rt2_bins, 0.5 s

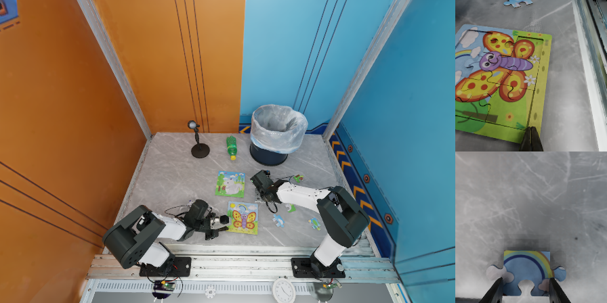R 303 -122 36, 41 -2 -91, -7 -100 -1, 40. L 149 65 19, 6 -81 -58, -100 -7 0, 0. Camera -122 48 897, 64 1 -77, 1 -100 -1

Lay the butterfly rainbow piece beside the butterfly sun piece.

0 101 165 131 126 130 127 155 128 128 128 128 128 128 255
